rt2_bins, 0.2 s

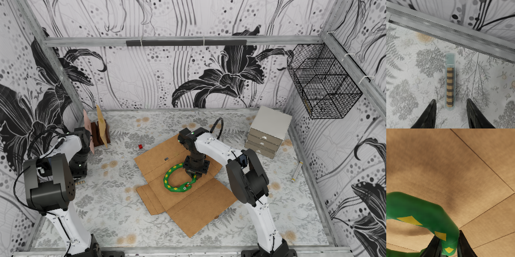R 317 -48 43, -16 6 -99, -30 -96 -1, 19. L 311 467 66, -17 47 -87, 94 34 0, 39. Camera -117 -38 910, 63 0 -78, -1 -100 0

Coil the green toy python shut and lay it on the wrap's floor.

0 128 128 125 128 128 128 255 128 128 128 128 128 129 144
